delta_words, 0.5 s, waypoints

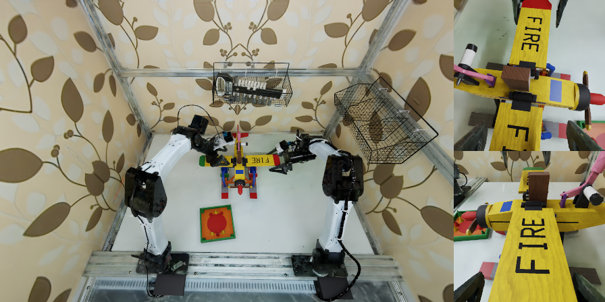R 187 707 518, -95 30 -2, -1 3 100, 83. L -19 650 509, 71 69 9, 14 -1 -99, 75. Camera 871, -2 77 64, 100 2 0

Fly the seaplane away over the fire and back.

R left 31 up 79 near 27 tipnear 3 cw 2 tipleft 2 close 16 L right 5 up 2 away 11 cw 4 tipright 7 close 9
